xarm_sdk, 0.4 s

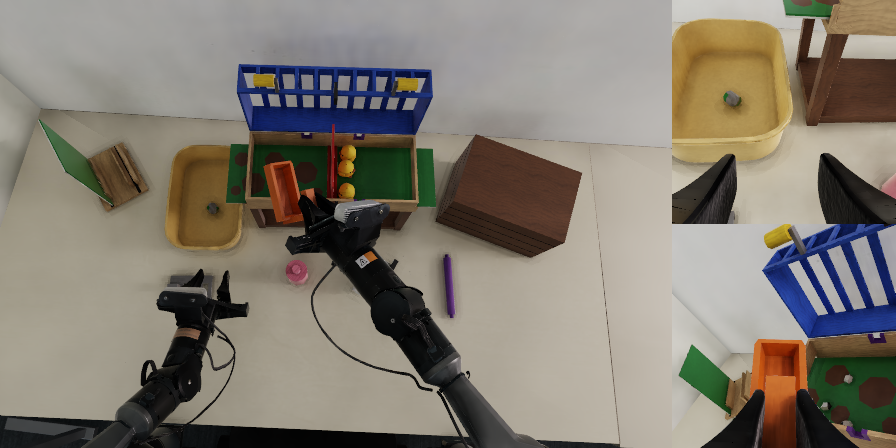R 421 28 338, 74 61 -26, 41 -73 -54, 16. L 324 210 141, 86 -6 -51, -3 -100 6, 43. Camera 195 -3 1002, 28 -2 -96, 5 -100 3
right.set_servo_cartesian([420.7, 28.3, 337.9, -116.1, -53.2, -29.1])
right.set_gripper_position(135)
left.set_servo_cartesian([323.7, 209.6, 141.1, 172.9, -59.0, 4.5])
left.set_gripper_position(369)

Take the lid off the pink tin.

right.set_servo_cartesian([425.1, -26.7, 343.0, -123.5, -57.8, -23.1])
right.set_gripper_position(0)
left.set_servo_cartesian([329.0, 155.7, 129.3, 176.6, -61.8, -4.6])
left.set_gripper_position(380)
